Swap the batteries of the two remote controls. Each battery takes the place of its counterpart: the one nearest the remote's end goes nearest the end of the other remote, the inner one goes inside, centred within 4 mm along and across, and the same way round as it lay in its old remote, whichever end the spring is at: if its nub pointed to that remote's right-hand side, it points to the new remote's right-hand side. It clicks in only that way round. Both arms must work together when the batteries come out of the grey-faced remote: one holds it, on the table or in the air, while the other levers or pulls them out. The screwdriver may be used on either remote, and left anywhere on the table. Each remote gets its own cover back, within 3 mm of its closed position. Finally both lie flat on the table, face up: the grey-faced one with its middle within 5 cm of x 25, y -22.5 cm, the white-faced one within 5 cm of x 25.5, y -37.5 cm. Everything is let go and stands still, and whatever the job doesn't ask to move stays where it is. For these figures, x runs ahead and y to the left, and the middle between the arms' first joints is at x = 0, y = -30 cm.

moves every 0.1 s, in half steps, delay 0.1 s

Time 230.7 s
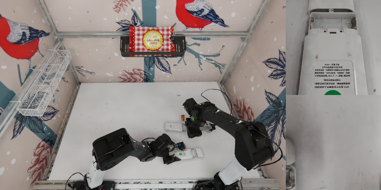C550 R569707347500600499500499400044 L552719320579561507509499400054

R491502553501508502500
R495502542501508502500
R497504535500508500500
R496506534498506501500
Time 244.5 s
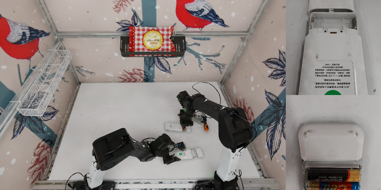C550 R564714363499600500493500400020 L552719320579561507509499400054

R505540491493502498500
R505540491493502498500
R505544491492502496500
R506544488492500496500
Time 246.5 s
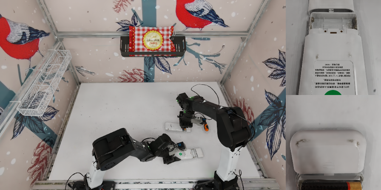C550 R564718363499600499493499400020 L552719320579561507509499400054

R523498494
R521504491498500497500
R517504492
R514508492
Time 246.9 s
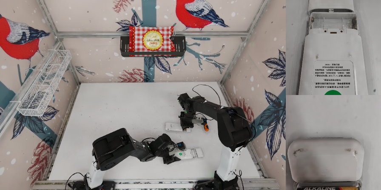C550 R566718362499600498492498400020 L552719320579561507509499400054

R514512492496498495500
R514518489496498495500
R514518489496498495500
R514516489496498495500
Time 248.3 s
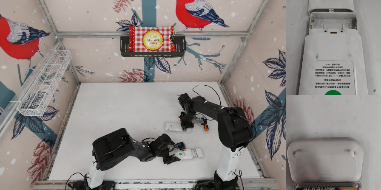C550 R566717362499600497492497400020 L552719320579561507509499400054

R504432547503500500520
R510456558503500500520
R516482559499500498511
R518498545498498497519
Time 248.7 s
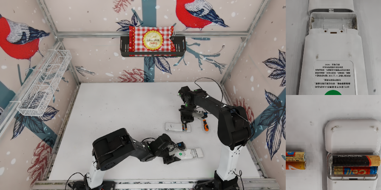C550 R566710371498600501491500400039 L552719320579561507509499400054

R516496536498496497518
R513490533500496497510
R512486531
R511488527
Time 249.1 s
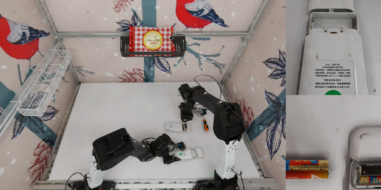C550 R566712376498600499492499400057 L552719320579561507509499400054

R513488523
R513488523
R513488523
R511488524
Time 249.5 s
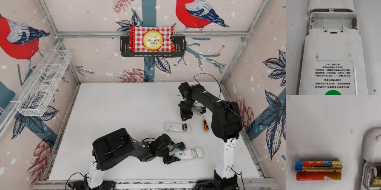C550 R567713379498600499492499400057 L552719320579561507509499400054

R511486517
R510486513
R511484507
R512484508
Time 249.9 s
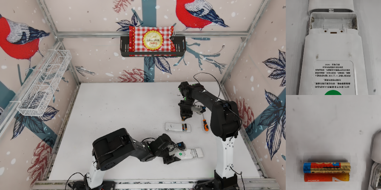C550 R567713380499600498492498400057 L552719320579561507509499400054

R510484510
R510484510
R510484510
R510486510
R510486510
R509486508
R510486510
R510486510
R510486510
R509486508
R510486510
R509488508
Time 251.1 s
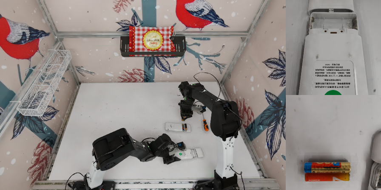C550 R567712380498600499492498400057 L552719320579561507509499400054

R508488507
R507490505
R507490505
R507490505
R507490505
R507490505
R507490505
R507490505
R507492505
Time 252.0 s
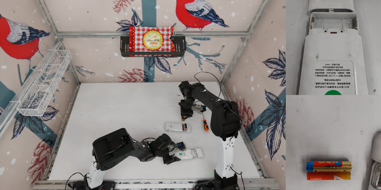C550 R567712381498600499492499400057 L552719320579561507509499400054

R508494504
R507494505
R505494503
R505494503
R504496502
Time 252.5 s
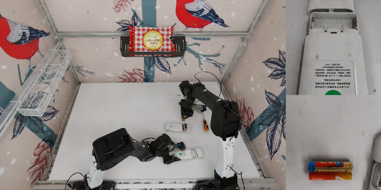C550 R568712381499600499492499400057 L552719320579561507509499400054

R504496502
R504490479
R502484455
R503484436
R501472443507500499500
R495466461514500502500
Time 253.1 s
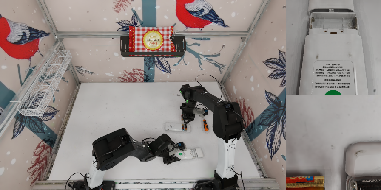C550 R570713371500600494493494400057 L552719320579561507509499400054

R489474480514500502500
R491482482511502501500
R493486485508502501500
R494486479508502501500
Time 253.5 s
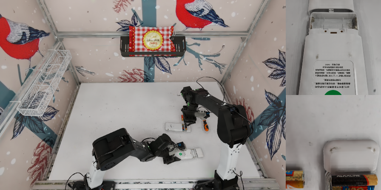C550 R570712367500600496493496400057 L552719320579561507509499400054

R494480482508502501500
R494480482508502501500
R493480485508502501500
R494484482508502501500
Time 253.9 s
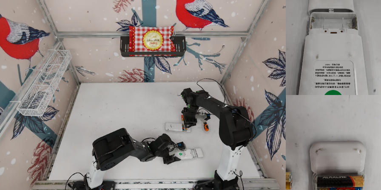C550 R569711364500600496494496400057 L552719320579561507509499400054

R493484485508502501500
R494484492508502501500
R494484499508504501500
R494486499508504501500
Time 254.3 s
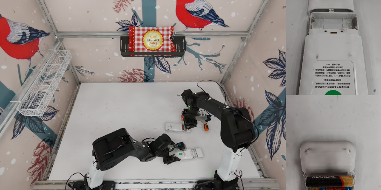C550 R569711363500600496494496400057 L552719320579561507509499400054

R496486498508502501500
R496486498507502499500
R496484498507502499500
R494484499508502501500
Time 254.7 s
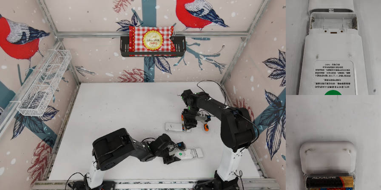C550 R569712363500600497493497400057 L552719320579561507509499400054

R494484499507502502500
R494484499507502502500
R494484499507502502500
R494484499507502502500
R494484499506502501500
R496486498506502501500
R496492498
R498496497
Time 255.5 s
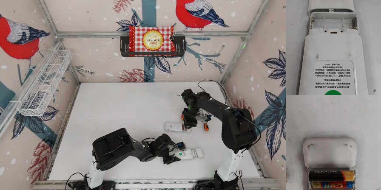C550 R569710363499600499493499400057 L552719320579561507509499400054

hold
R499498498
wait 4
R499496498
hold
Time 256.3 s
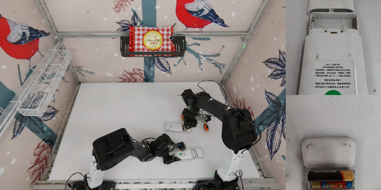C550 R569710363499600499492499400057 L552719320579561507510499400054

hold
hold
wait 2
R502514499
R500524497
